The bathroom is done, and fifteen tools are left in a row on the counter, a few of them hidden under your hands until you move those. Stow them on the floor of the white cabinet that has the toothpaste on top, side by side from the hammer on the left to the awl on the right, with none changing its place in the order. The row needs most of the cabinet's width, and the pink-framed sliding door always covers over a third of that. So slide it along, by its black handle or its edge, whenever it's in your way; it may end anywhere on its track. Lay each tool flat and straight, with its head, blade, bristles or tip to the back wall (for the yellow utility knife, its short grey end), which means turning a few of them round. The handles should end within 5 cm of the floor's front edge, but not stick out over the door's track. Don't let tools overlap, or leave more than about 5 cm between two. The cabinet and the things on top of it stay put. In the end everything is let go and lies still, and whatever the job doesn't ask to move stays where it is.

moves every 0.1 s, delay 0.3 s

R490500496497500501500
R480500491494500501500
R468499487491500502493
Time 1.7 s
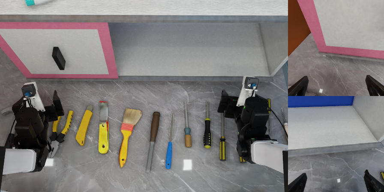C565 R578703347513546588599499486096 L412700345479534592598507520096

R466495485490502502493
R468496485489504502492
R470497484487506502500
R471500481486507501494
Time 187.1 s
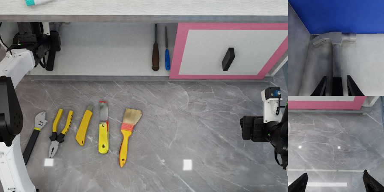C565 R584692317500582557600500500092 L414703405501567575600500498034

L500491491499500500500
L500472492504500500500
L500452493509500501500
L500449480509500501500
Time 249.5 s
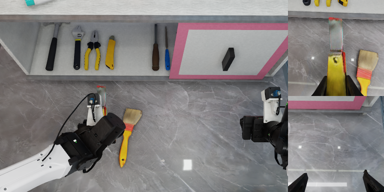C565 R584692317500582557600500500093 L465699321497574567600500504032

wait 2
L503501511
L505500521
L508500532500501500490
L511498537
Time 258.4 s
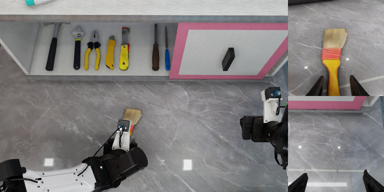C565 R584692317500582557600500500093 L484714309515569571598498480044

L491507501503497501500
L491508500503497501500
L490506500503497501500
L490503500503497501500
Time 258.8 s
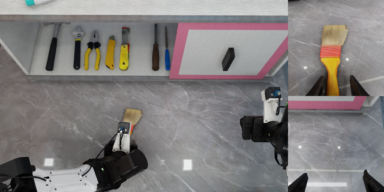C565 R584692317500582557600500500093 L485717309516569571598498480044

L490500500503497501500
L490499500503498501500
L489500499502497502500
L491500499502498502500
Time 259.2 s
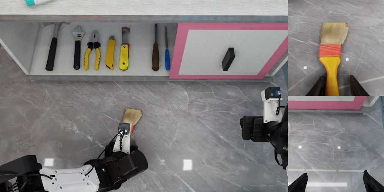C565 R584692317500582557600500500093 L485718309516568571598498480044

L494499499
L496499499
L498498499
hold
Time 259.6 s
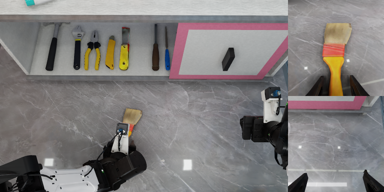C565 R584692317500582557600500500093 L483719309514567573598499482044

hold
hold
hold
hold
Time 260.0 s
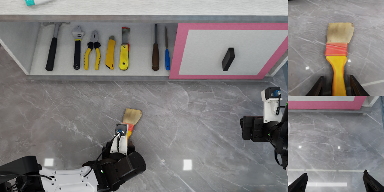C565 R584692317500582557600500500093 L482719309513567573598500483044

hold
hold
L501500500500500499460
L501500500500500499460
L501500500500500499476
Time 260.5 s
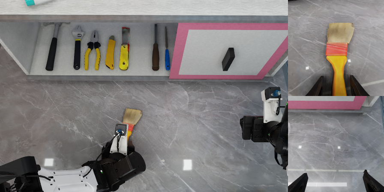C565 R584692317500582557600500500093 L482718309513567573598500483044

L501500500500500500480
L501500500500500500480
L501500500500500500480
L500492500
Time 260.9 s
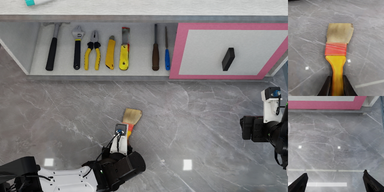C565 R584692317500582557600500500093 L482718309513567573598500483021

L500484500
L500473502
L501465504
L503462509
L502464511
L501469516499501503490
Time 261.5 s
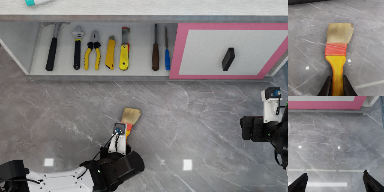C565 R584692317500582557600500500093 L481714308513567573598500483021

L501472518498502504490
L501482513498502504490
L502489507498503503490
L502496501499503502490
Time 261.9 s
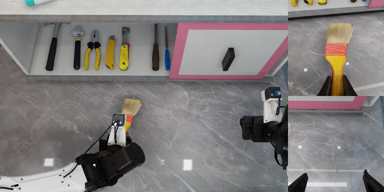C565 R584692317500582557600500500093 L482701313513566574599498485021

L502497501499503501490
L504495502
L504495502
L504495503
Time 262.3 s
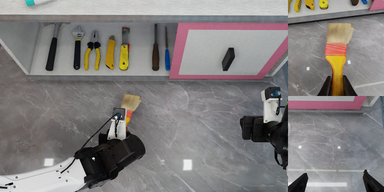C565 R584692317500582557600500500093 L482700314512567573599500484021

L503495503
L503496502
L502497501
L502499501
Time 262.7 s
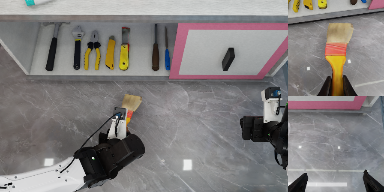C565 R584692317500582557600500500093 L482700314513567573598501482021

hold
hold
hold
hold
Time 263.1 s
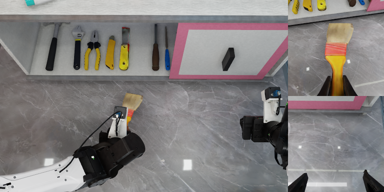C565 R584692317500582557600500500093 L483699315513567573598500482021

L502500511500498500490
L503500522
L506501533500496500490
L507504538499497501490
L509506539499497502490
L509505540499498501490
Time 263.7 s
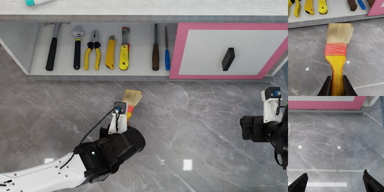C565 R584692317500582557600500500093 L483697319512566574599499484021

L510505540500498501490
L509506540499498501490
L509507540499498501490
L509507540499498501490
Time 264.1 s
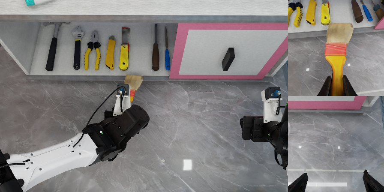C565 R584692317500582557600500500093 L485697332508567574600499490021

L508508539499498501490
L508509539498497502490
L508510539498497502490
L507512538497497502490
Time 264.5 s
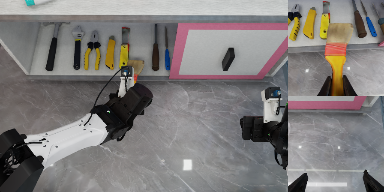C565 R584692317500582557600500500093 L488696346505566575600498494021

L505514536497497503490
L504516536496497503490
L504516536496497503490
L504517536495497503490
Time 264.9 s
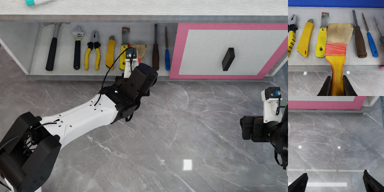C565 R584692317500582557600500500093 L491694361503564576600497499021

L503517535495497504490
L503518534495497504490
L502521530495496504490
L501524526494496504490
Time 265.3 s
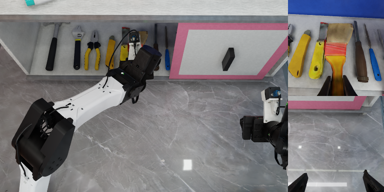C565 R584692317500582557600500500093 L494694377500564577600496504021

L499525514494497504490
L498529510494498504490
L497531508495498504490
L498529509496498503490
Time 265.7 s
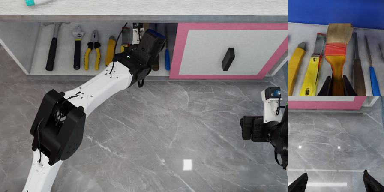C565 R584692317500582557600500500093 L496694387497564577600496507021

L498531508496499502490
L497530505496499502490
L498528504497499502490
L499526504497500502490
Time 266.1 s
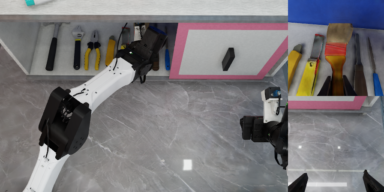C565 R584692317500582557600500500093 L496697390496565576600497508021

L500526503
L501526503
L500526503
L501524503
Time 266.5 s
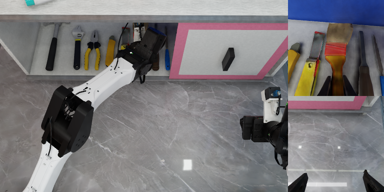C565 R584692317500582557600500500093 L495700391494566575600499509021

L501521503
L500519502
L500518502
L500517502
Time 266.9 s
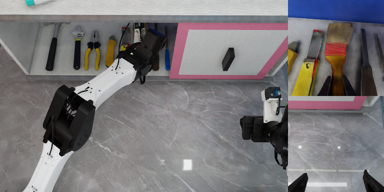C565 R584692317500582557600500500093 L495703391494566575600499509021

L500517501
L500516501
L500511500
L500504500
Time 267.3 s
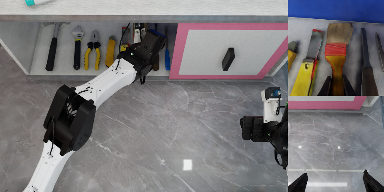C565 R584692317500582557600500500093 L495704392494566575600499509021

hold
hold
L500501499500500500518
L500501499500500500518
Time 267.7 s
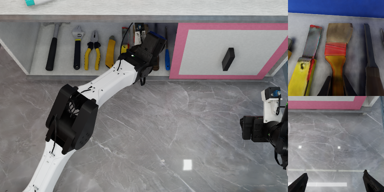C565 R584692317500582557600500500093 L495707392494567574600500509021

L500501499500500500516
L499502499
L499502498
L499502498
L499491499501500499500
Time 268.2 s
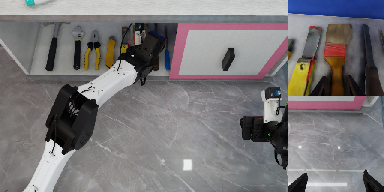C565 R584692317500582557600500500093 L496707392494567574600499509038

L500479499502500498500
L501463498505500496500
L501447497508500494500
L501445482508500494500
L502444470508500494500
L503453472507499494500
L506462468507499495500
L505472464506498496500
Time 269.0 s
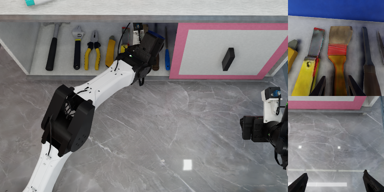C565 R584692317500582557600500500093 L494702389495566575600498508038

L500479469504497497500
L500476468505497497500
L500472467506496496500
L497474459502497497515
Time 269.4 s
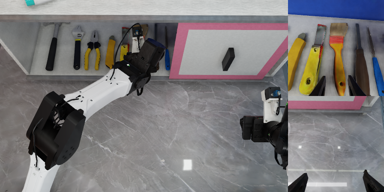C565 R584692317500582557600500500093 L495698378497565576600497506038

L498474457498499497515
L499476456494500498521
L495482454491501500513
L495489453489501500518
